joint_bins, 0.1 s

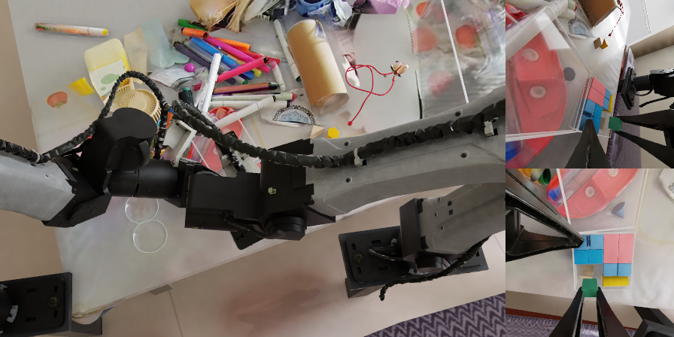R joints 80 81 42 -42 14 59, 85 -79 45, 27 10 -96, 34 -94 0, 18. L joints -56 100 26 37 28 -39, 142 -36 33, 1 -84 -54, -51 -47 72, 0. Camera -107 -52 700, 37 -5 -93, -14 -99 0

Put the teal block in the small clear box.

128 128 128 128 128 128 41 128 128 128 128 128 128 0
